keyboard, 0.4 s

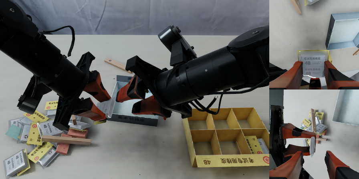R -9 322 294, -77 61 21, 63 78 3, 41. L -69 353 305, 58 81 1, 16 -12 98, 35. Camera 476, -1 71 71, 100 1 0

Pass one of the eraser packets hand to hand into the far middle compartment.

R> x1 L> d17 r13 s5 l2 x35
